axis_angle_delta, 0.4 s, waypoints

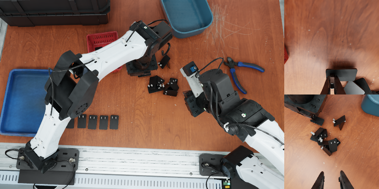R 220 -147 132, 47 33 -82, 58 -82 0, 26. L 318 9 28, -2 6 -100, 24 -97 -7, 5. Camera 8 4 855, 26 -1 -96, 4 -100 2

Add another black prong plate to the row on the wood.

right position: 0.0 0.0 0.0; gripper: 2.6
left position: -0.2 0.2 5.3; rotation: 0.69 0.73 -0.01 0.6; gripper: 0.0
